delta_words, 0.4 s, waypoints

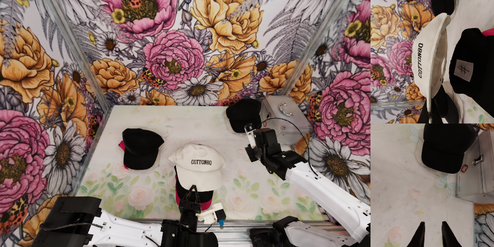R 315 621 395, 17 68 71, 89 -41 19, 23. L 34 609 200, 20 11 97, 10 99 -13, 3. Camera 795, 0 76 64, 100 0 0

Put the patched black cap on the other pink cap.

R up 2 away 1 tipaway 0 L left 3 down 21 away 6 tipaway 0 close 3
